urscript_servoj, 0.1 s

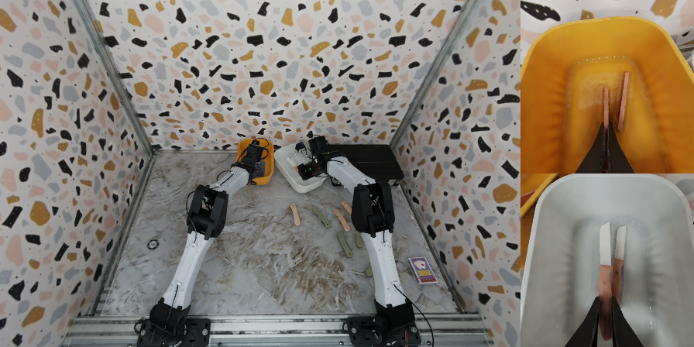R joints 15 144 123 -38 -8 -11, 584 -132 45, 48 26 -84, 47 -88 0, 16. L joints -22 153 128 -19 -12 -9, 634 76 30, 73 -9 -68, -14 -99 -1, 4. Camera -126 67 871, 65 -1 -76, -1 -100 1
servoj([0.2560, 2.5067, 2.1440, -0.6602, -0.1310, -0.1969]) # right
rq_move(211) # right
servoj([-0.3920, 2.6720, 2.2353, -0.3395, -0.2045, -0.1657]) # left
rq_move(244) # left

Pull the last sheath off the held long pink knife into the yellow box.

servoj([0.2577, 2.5151, 2.1319, -0.6393, -0.1157, -0.1864]) # right
rq_move(176) # right
servoj([-0.3919, 2.6729, 2.2384, -0.3238, -0.2225, -0.1744]) # left
rq_move(210) # left
